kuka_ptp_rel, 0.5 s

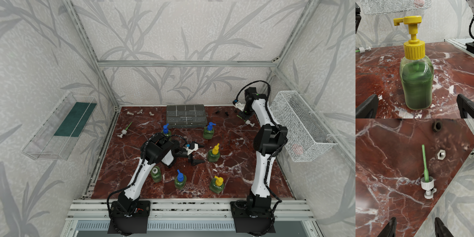R joints -6 134 130 -67 13 -44, 522 -393 132, 29 -25 -93, 54 -76 37, 43. L joints -38 139 53 86 56 4, 284 -88 62, -7 -100 0, -100 7 -4, 92. Camera -115 56 886, 64 1 -77, 1 -100 -1

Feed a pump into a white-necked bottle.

R: PTP_REL {A1 -3.85, A2 7.31, A3 6.09, A4 1.04, A5 -0.60, A6 -8.67}
R: GRIP(41.7)
L: PTP_REL {A1 0.00, A2 0.00, A3 0.07, A4 -0.08, A5 0.00, A6 0.00}
L: GRIP(92.0)
